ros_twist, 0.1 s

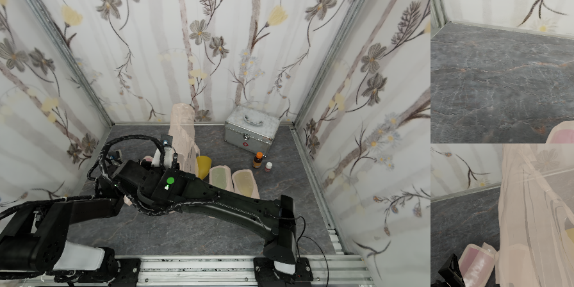R 270 99 322, 89 14 -43, 0 -96 -29, 4. L 387 326 116, 93 17 -34, 19 -98 4, 94. Camera -55 -62 797, 63 -1 -78, -1 -100 0

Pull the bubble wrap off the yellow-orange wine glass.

right_twist: {linear: {x: -0.002, y: -0.024, z: 0.009}, angular: {x: 0.00, y: 0.00, z: -0.03}}
right_gripper: {position: 0.000}
left_twist: {linear: {x: 0.002, y: -0.010, z: 0.021}, angular: {x: -0.02, y: 0.03, z: -0.02}}
left_gripper: {position: 0.094}
